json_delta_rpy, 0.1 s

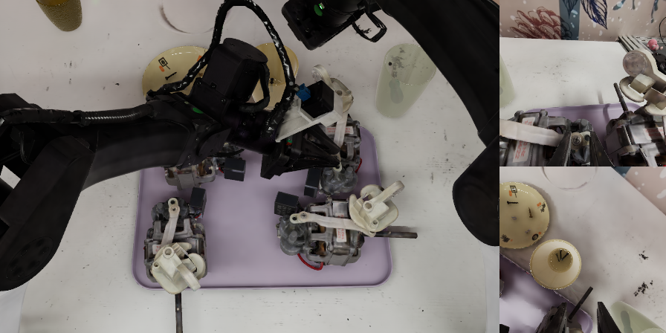R 484 -87 182, 39 18 -90, 61 -79 11, 26. L 320 -116 106, -14 -92 -37, -99 12 9, 16. Camera -2 1 728, 44 -1 -90, -1 -100 0

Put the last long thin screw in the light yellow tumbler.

{"right": {"position": {"x": -4.0, "y": -10.4, "z": 3.5}, "rotation": {"roll": -1.0, "pitch": -0.4, "yaw": 3.8}, "grip": 0.29}, "left": {"position": {"x": 3.6, "y": 3.2, "z": 9.8}, "rotation": {"roll": 0.9, "pitch": 0.6, "yaw": 0.9}, "grip": 0.11}}
